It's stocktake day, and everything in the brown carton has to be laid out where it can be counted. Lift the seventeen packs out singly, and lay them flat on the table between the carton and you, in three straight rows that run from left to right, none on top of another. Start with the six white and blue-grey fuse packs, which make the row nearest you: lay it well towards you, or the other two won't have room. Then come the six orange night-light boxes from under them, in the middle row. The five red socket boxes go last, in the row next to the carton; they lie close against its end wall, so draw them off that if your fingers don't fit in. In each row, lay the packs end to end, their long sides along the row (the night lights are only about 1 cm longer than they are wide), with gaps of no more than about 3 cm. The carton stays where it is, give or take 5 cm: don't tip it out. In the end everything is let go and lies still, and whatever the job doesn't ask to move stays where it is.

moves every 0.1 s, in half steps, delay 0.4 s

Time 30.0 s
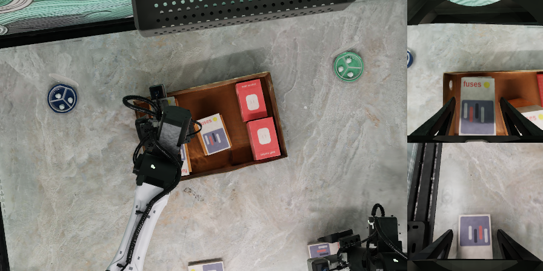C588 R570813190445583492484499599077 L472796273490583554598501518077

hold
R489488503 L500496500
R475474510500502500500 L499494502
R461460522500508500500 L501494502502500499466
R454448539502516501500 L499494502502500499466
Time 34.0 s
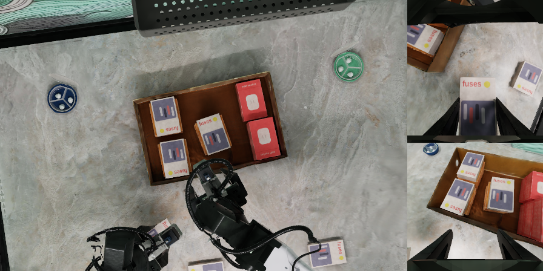C588 R500793237466575556587502550077 L470796202544585529554501416057

R471480540513532506500 L518526432501540490490
R480486534512526503500 L518520441501530490490
R483486531512520503500 L518516449501522490490
R477486531512516503500 L520516449499518489490
R479488525512514503500 L520514456498516491490
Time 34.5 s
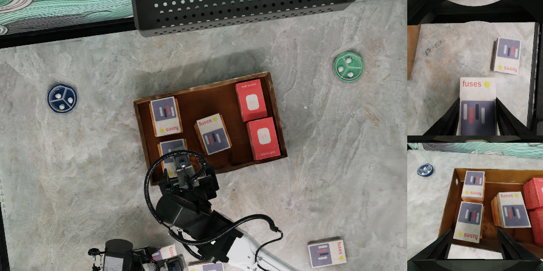C588 R487792245476573564595504532077 L472805188550586515527501404057

R482486522512512503500 L520510464498512491490
R486486521512512503500 L521508468499510489490
R486486521512510503500 L521506470499508489490
R485488523512510503500 L521508470498506491490
R486490521512510501500 L523508469496506491490
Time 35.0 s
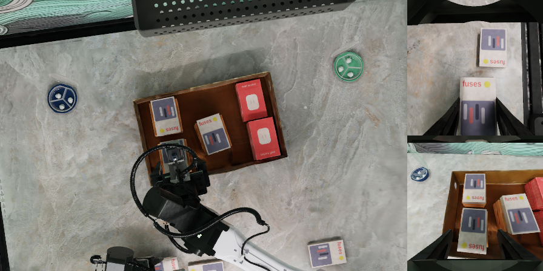C588 R484794247480573565597503526077 L473809182551585510517501402057

R486488521512510501500 L520508472496504491490
R488484520512510503500 L516504478496502491490
R491482518513508506500 L515502481496500491490
R493480517513508506500 L515500483496502491490
R493480517513508506500 L515500483496502493490
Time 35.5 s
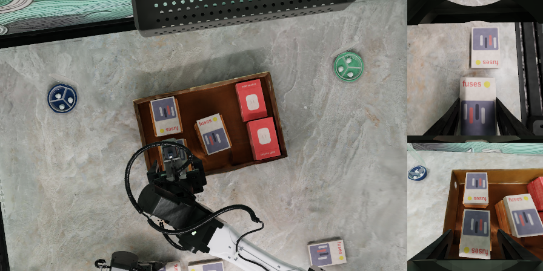C588 R482796248482574565597501525077 L474811179552585509514502401057

R493480517513508506500 L513500483494502492490
R493480517513508506500 L513500483494502492490
R492480514513508506500 L511500484496500493490
R491482512511506505500 L509500488497500495490
R492488508507504504500 L506498493
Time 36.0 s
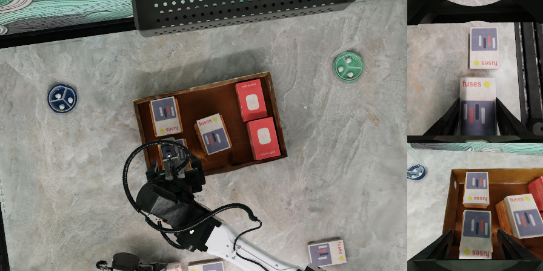C588 R482796249483574565597501525077 L475811178552585509514502401057

R495494505
hold
hold
hold
hold
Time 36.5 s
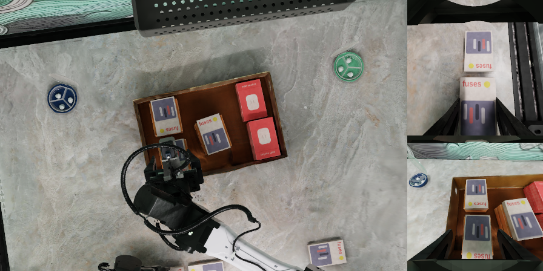C588 R481793250484570570598501522077 L476811176555583507513500401057

hold
R502510501 L498506499
R502518501499502498500 L497512497498500501490
R502524499 L497516495
R504528499499504496500 L497518495496500501490
R504522499 L499512498
R505518497499502496500 L499510502
R505518497 L501512504502502499490
R503520497 L501512504
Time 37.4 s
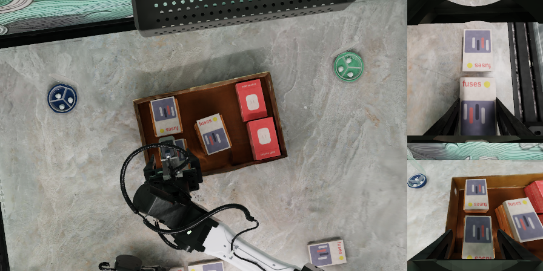C588 R481795251485570570598501520077 L476812175555584506514498401057

R503518497 L499510504
R505516495 L499506504
R505514495 L501504504504502499522
R505514495 L501504504504502499522
R506514493497500495500 L499504502504502499516
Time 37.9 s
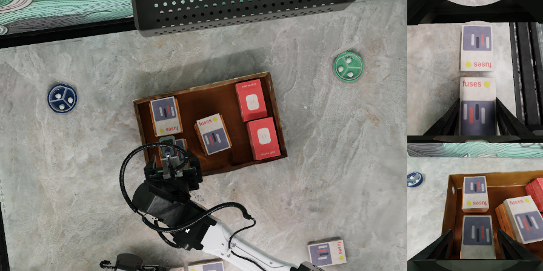C588 R481797251486570570598500519077 L476814175555584505513497401057

R507514496497500495500
R505514495497500495500 L497502497
R507514496 L498502499
R507510496
R505508495
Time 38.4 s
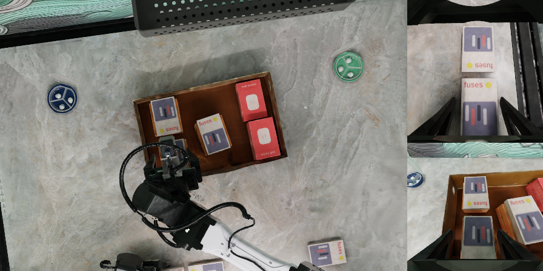C588 R481797251486570570598501519077 L476815176555583506513499401077

R503504497
hold
hold
hold
hold
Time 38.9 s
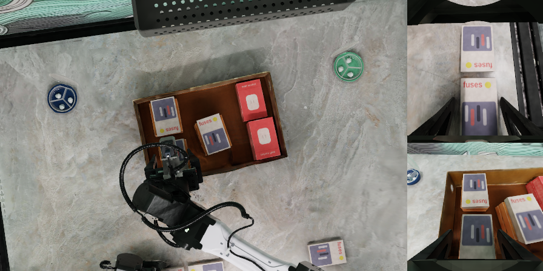C588 R481799250487571570598499519077 L476815176555583506512499401077

hold
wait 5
R499498502500500500466 L496480499499496502500
R499498502500500500466 L492460498
R499498502500500500483 L487434503499484502500
R498498501500500500488 L483416510498476501500
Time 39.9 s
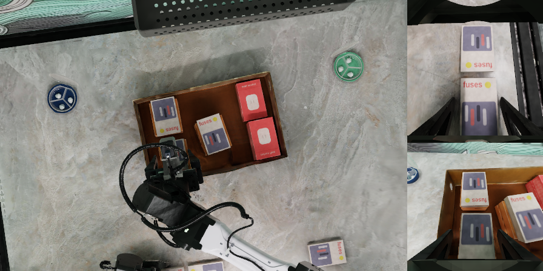C588 R482799250487571569598498519077 L476815176555583506512499401077

R498498501500500500488 L484434504495478503500
R498476499503500505488 L478446511491474504500
R496452499506500510490 L469454521489468503500
R497424497508500515490 L465458538491464504500
R499394496511500520490 L468462547495468503500
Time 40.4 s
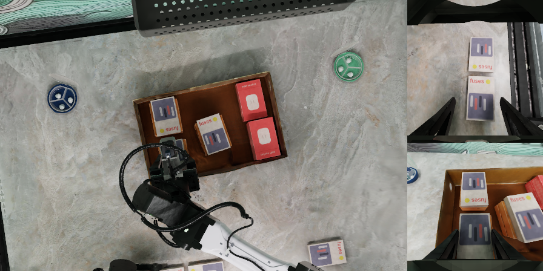C588 R482799250488571569598498519056 L475805177556582513519503402077

R500378494513500522490 L474474541495474503500
R506358487514500526490 L475478545497476503500
R512352480515500529490 L476478551499474504500
R516366479514500526490 L477478554501476504500
R527382470513498522490 L473478567503472503500
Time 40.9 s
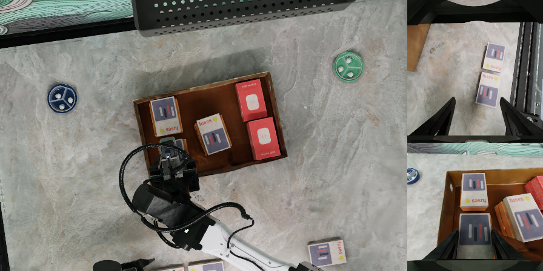C588 R482797250487570570598499519056 L470797183553582521537500407077

R535396464511494520490 L470476579505466504500
R548420453509484513490 L471476592505462504500
R550430447509472511490 L474474596507462504500
R546446444509460506490 L475476599508460502500
R538456444507452506490 L477476601508458502500
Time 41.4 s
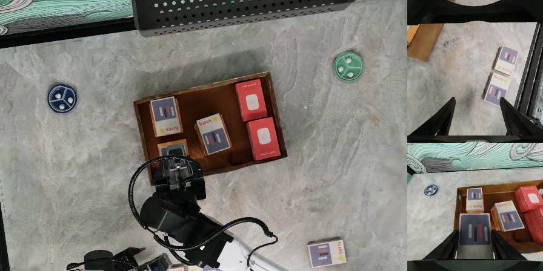C588 R485781246480566573598507520056 L465795190549583525551496414077

R533464447505446504490 L478478602507458504500
R531472446506444502490 L482476605509458505500
R531476446508444502490 L486476606509458505500
R533478447508444502490 L492476606510458503500
R533480447510442503490 L496478607510458503500
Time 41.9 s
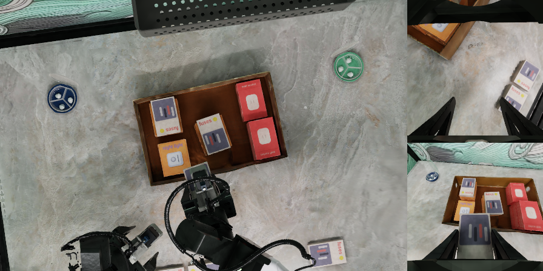C588 R499779235473568568593502536056 L461794203542584534569494427077

R533480447510442503490 L498478605512458503500
R534484445511442505490 L500478606512458503500
R532486444512442508490 L502476606512456503500
R532490444512442509490 L504476607512456503500
R530492444511442511490 L507476605512456501500
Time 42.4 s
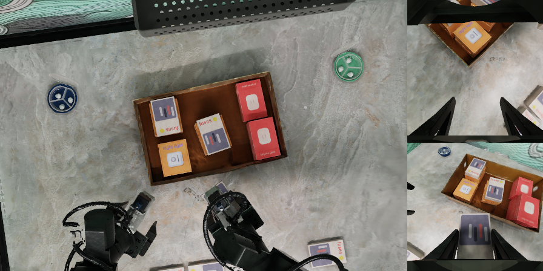C588 R510783224460573556579495562056 L459793219532585542584495446077

R528494443513442514490 L511478605512456501500
R528496441512440516490 L511478603512456501500
R526498441512438516490 L516480600512456501500
R526500441512438518490 L517480598512454501500
R525502438512438518490 L519480596512454503500
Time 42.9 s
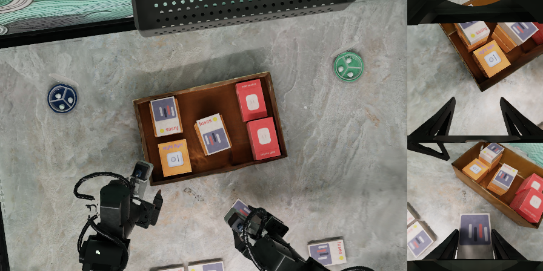C588 R522789215449574544557491581056 L460792234521585548594496466077

R526506435510436517490 L521482597512454503500
R526510435510436517490 L521484591510454503500
R527516431510434517490 L521490584507454504500
R530522427508434517490 L518496579505458504500
R528520427506436516490 L518500571505462505500
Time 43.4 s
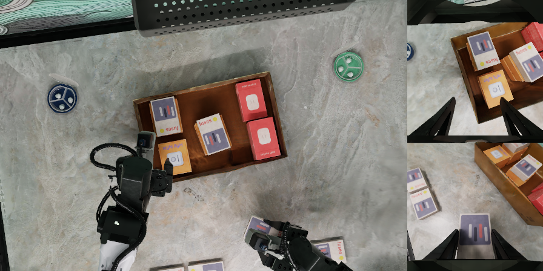C588 R533796206439574528532491594056 L465791250510584554599496489077

R517510438506448516490 L509502550503470505500
R511506443506456516490 L505506541502478507500
R508504448506464516490 L505508535500484506500
R510504455504470516490 L507508537500488506500
R507502460502474515490 L508510531500490506500
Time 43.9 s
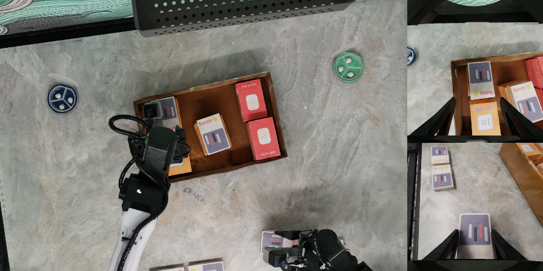C588 R541803198432572511505490599056 L470790265498583556599495510077

R503498466500478515490 L508510525500492508500
R500498469500482515490 L507510521502494509500
R498500470500486515490 L505510520502496509500
R498502470500488515490 L505512520502496507500
R497502474500488515490 L504510522502496507500
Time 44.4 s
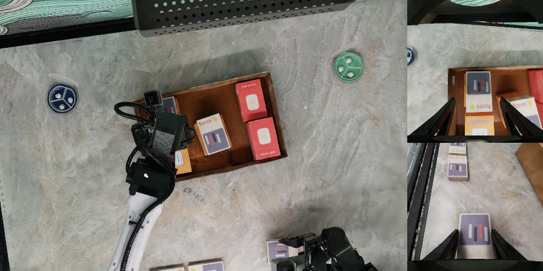C588 R545807193430572502491488599056 L471792270494583555598495518077

R493496481502488517490 L504508522502496507500
R489490487502490517490 L504506518502496507500
R487486486502490517490 L502502515502496507500
R487484486502490517490 L501502513502496507500
R487484486502490515490 L501500513504496507500
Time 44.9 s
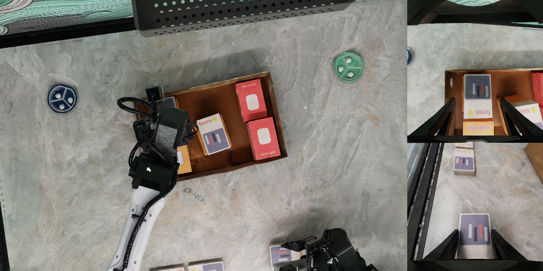C588 R547810190431572500488489599056 L472794272493584554598496518077

R487484486502490515490 L501502513504496507500
R489486487500492515490 L501504513504496507500
R490488491499494510490 L503502511503498505500
R493492494500496508490 L504500507
R497494497 L503496505
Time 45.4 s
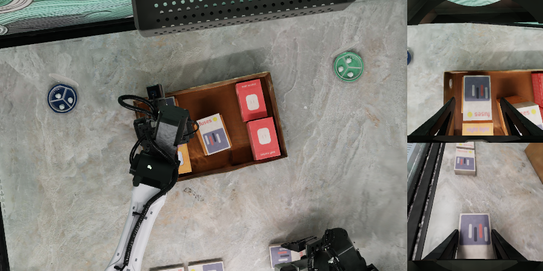C588 R547810190430571499487488598056 L472794273493584553598497519077

L501496502
hold
hold
hold
hold
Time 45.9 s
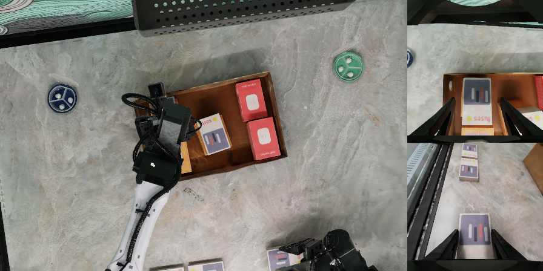C588 R545809188425566497484487598056 L472795274490584554598500520077

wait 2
R506518493490502491490 L500516500498500499500
R510534486479502486490 L501532498494502500500
R512538485478502484490 L501540498491502502500
R512534485479502484490 L499544496491502502500
R506516491490500491490 L499530496494502500500
R506510493493500494490 L501514498
R505508495493502494522 L501506498
R505508495493502494522 L501506498
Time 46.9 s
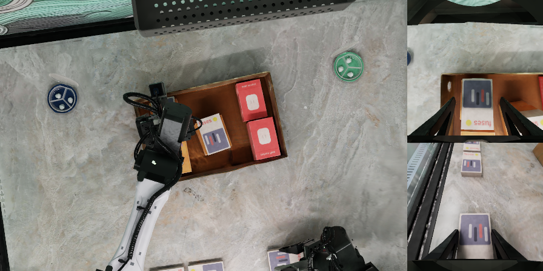C588 R546813187428569492484495599056 L472798274489585552598501520077

R505506495495502495516 L501506498
R505504495495500495500 L499508498
R505504497 L501506498
R502502499 L501506498
L499508498
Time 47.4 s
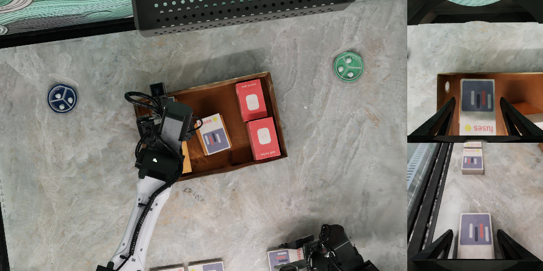C588 R546814186429570490484498599077 L472800274489585551598501520077

R498496506 L499506498
R499478510506502502500 L497506497
R499462512508502502500 L497506497
R494446521508506502500 L497506497498500501466
R490444528502510499500 L499504498499500502466
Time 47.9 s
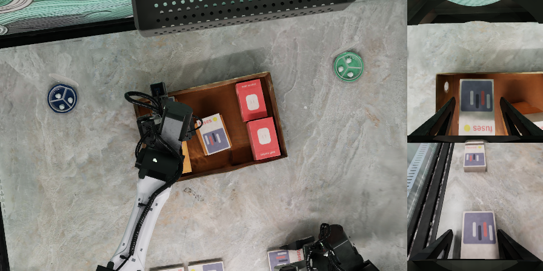C588 R547814185431571488484501599077 L472800274490585551598500519077

R486454536497518495500 L499504498499500502482
R483464541494526492500 L499504498500500500488
R479474546494532492500 L498480499504500499488
R474476551494536492500 L498458499509500498488
R473478555496538493500 L497428495514500495490
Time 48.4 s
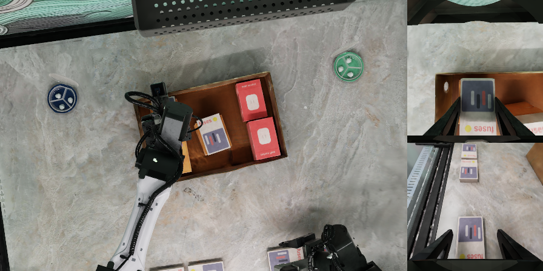C588 R545805190429570493486495599077 L472800274489585551598501519057

R471476561499538496500 L494398490520500495490
R475478555502532499500 L494386490522500494490
R471478561502534499500 L490380475524500494490
R468476566502536499500 L486386461522500494490
R462472572504538499500 L481412441516500494490
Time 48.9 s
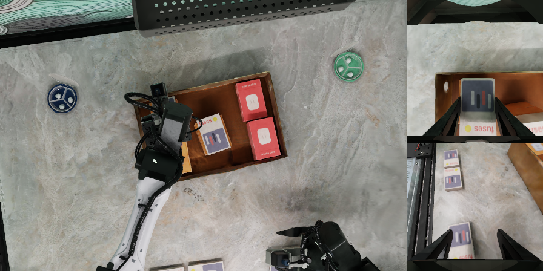C588 R541800197432574502503500600077 L472800273490585551598500519057

R461472576504540499500 L480428437514502495490
R461474576504542499500 L480444435511512497490
R460476578504542501500 L480452435509522496490
R460478578506542502500 L479456438509532496490
R460480578506542502500 L479456440509540496490
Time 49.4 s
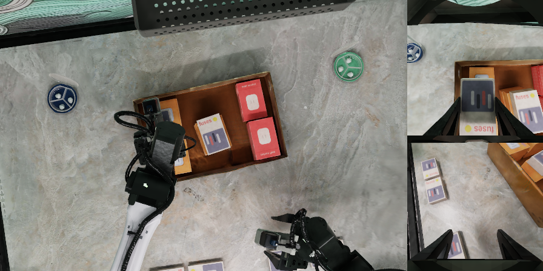C588 R536797206437577513522501598077 L469790263491583555598499518057

R460480578506542502500 L481456441509546498490
R460482580505542504500 L486460438509550498490
R460482580505542504500 L490462437509552498490
R460484578505542504500 L491466435509552498490
R459484576505542504500 L491466433509552498490
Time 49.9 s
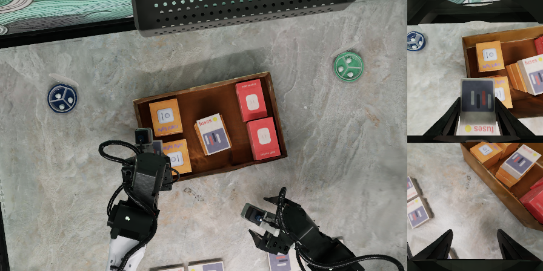C588 R530795218445579525543501590077 L463790247499586551600499503057

R461486576505542504500 L490470429508554500490
R463488575503542503500 L489474425508554500490
R465492574501542502500 L490480421506554500490
R467494570502542501500 L491484419507556498490
R470498566500542500500 L493488417507556496490
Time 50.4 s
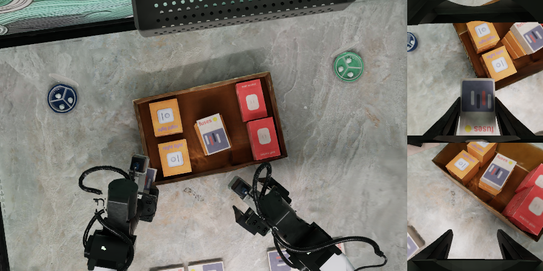C588 R523793230453580536562501579077 L459790233513587548597499475057

R470500564501542498500 L495492418507556496490
R472502565499542498500 L498494417508558494490
R472502565499542498500 L498498417508558494490
R474504564499542498500 L498502415506558493490
R477508562499538498500 L502508416506558493490
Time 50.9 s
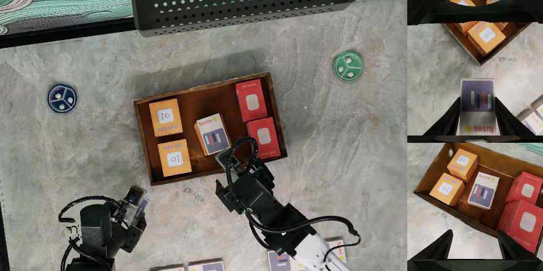C588 R515792243462581545578502563077 L453792218525587542585500448057

R479510561499536498500 L504510416506560493490
R482514557499530496500 L504514416506560491490
R485516554500524494500 L504516416506560491490
R496522545498516493500 L506518417507558489490
R505526535498510493500 L508522417507558489490
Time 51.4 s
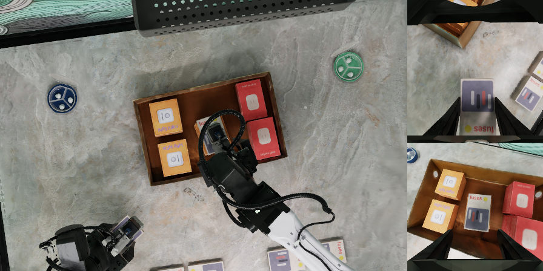C588 R508791255472582550590504544077 L449796204537588531566499425057

R511524522500508494500 L509524420507558489490
R510516517502506494500 L512524425505554489490
R505510514503506497500 L516512442505542489490
R503506513505504497500 L518508451505532491490
R503508513504504499500 L518504455502522492490
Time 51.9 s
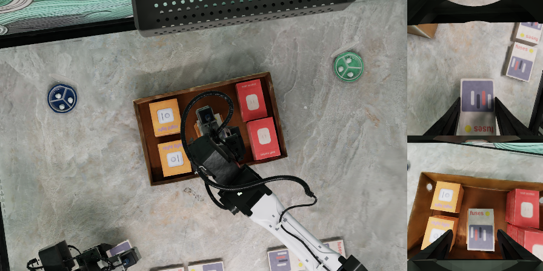C588 R503793262478583550593503536077 L446804190545587519539500408057

R503508513504504499500 L518504455500516492490
R501508513504504499500 L515502461500512494490
R501506513 L513496468499508496490
R499502510 L514494473499506496490
R500496506 L518492474
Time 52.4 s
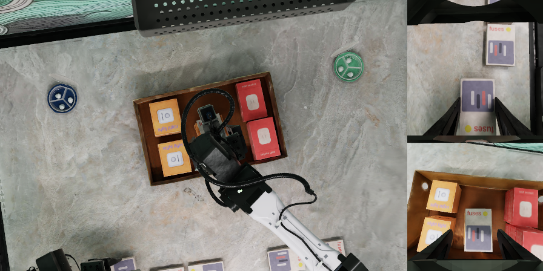C588 R504794263479584550593502536077 L447810181550586510518501402057

R499494504 L518494474
L519494474497500495490
L519494476497500495490
L515492481497498495490
L512488487
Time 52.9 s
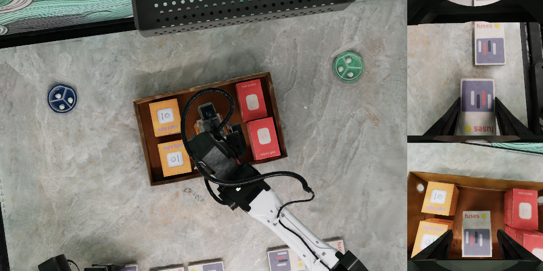C588 R504795264480583552594501534077 L449812177551586509513502401057

L509488490
L508488492
L508488492
L508488492
L508488492
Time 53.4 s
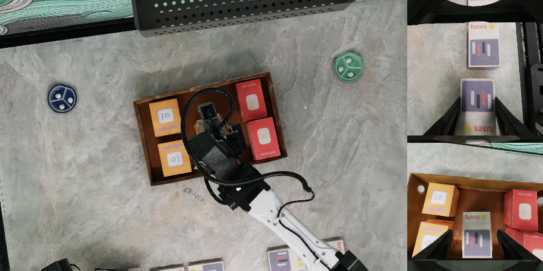C588 R504795265480583552594501534077 L450813175551586508512502401057

L508490492497498495490
L507492496
L504494499
L503496503
L503496505
L500496506
L501496504
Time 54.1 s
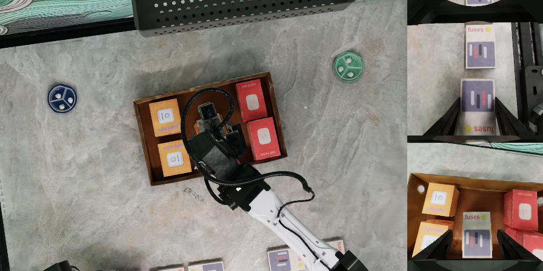C588 R504795265480583552594501534077 L451812173552585507513501401057

L499498504
L499498504
L499498504
hold
hold
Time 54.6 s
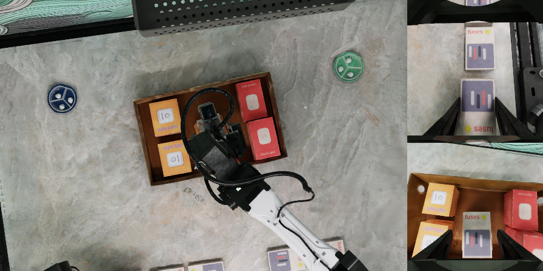C588 R504795264480583552594501534077 L451811173553585507513500401057

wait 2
R502512501497500497500 L501506498498500499490
R504528501495498495500 L501512496
R504534501493498494500 L501516498
R504542501493498494500 L501520498
R502542501493498494500 L501520498
R501542498493498494500 L502516494
R501540498493498494500 L504514495498500499522
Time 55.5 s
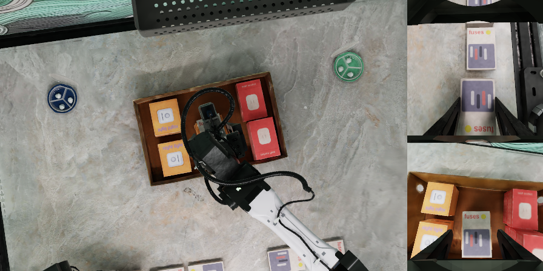C588 R505795264481583552594501534077 L451811174553585508513501401057

R501540498493498494500 L504512493498500499522
R499540498493498494500 L504512493498500499516
R501540498493498494500 L504512493
R499534498495498495500 L502510494
R498518499 L501506496
